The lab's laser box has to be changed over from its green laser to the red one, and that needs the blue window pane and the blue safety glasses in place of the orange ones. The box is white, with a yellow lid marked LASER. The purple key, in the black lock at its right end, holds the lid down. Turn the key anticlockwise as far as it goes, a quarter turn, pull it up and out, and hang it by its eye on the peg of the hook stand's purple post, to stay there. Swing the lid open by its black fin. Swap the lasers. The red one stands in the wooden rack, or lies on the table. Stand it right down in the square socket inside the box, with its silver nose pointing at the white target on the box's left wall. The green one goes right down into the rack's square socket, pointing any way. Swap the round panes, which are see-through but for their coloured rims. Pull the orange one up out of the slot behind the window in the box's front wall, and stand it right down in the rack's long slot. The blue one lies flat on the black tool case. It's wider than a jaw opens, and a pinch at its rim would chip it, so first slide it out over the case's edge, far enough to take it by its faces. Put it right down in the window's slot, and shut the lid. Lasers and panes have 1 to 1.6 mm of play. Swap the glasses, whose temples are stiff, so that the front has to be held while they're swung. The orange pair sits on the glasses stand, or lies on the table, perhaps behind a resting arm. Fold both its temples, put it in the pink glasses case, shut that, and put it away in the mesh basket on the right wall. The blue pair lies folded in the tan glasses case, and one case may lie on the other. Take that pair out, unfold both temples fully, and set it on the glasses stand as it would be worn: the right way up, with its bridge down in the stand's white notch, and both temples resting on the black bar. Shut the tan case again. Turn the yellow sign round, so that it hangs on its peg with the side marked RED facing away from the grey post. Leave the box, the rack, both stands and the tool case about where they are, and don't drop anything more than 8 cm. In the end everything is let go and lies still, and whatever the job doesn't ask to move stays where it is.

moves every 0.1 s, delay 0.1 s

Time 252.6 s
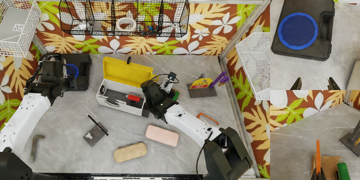C563 R546676341549547574581508442005 L424671347492578562599497516039

R499514500
R499514500
R499513500
R499514499
R499513500
R499513499
R499513500
R498514499
R498513499
R499513500
R499514500
R499513500
R498513500
R499513500
R499513500
R498514500
R498513499
R498513499
R499513500
R499513500
R499513500
R498513499
R498513499
R498513500
R499511500
R498509500
R498508499
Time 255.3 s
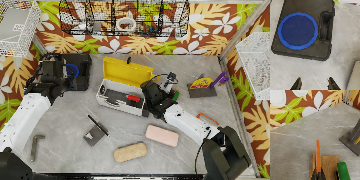C563 R546677341549547573581507441005 L424671347492578562599497516039

R498508499
R499509500
R499508500
R498508500
R498508499
R498508499
R498508500
R498508500
R498512500
R498515500
R499517499
R499518499
R498518500
R498517500
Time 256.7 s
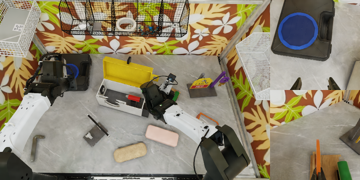C563 R546680341549547573580508441005 L424671347492578562599497516039

R498514500
R498513499
R498512499
R498512499
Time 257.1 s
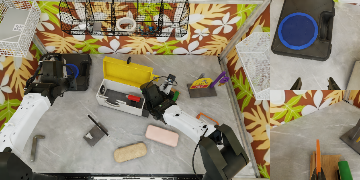C563 R546681341549546574580508441005 L424671347492578562599497516039

R498512499
R498512499
R498512499
R499512499
R499512499
R499511499
R498509499497499500497
R498508499497499500497
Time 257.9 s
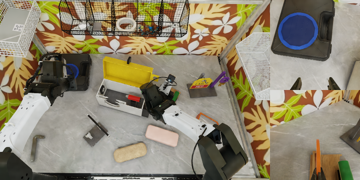C563 R546682341550546573580508441005 L424671347492578562599497516039

R498508499
R499508499
R499508499
R498508499
R498508499
R498508499
R499508499
R499508499
R499508499
R499506499
R500502500499500500497
R500500500500500500497
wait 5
R500500500500500500523 L498502504501496498500
R500500500500500500523 L497504507502492496500
R501491499500500500516 L495507513504485492490
R503482498 L492511518505480490490
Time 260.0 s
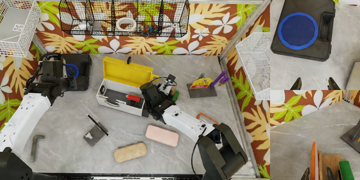C563 R546682341549546574580509441026 L424671348492578563598495519037

R506472493 L490513522505477489488
R508461490 L489511524506476488493
R510451482501497501500 L489506526508475488490
R512448475502495501500 L488503527509474487493
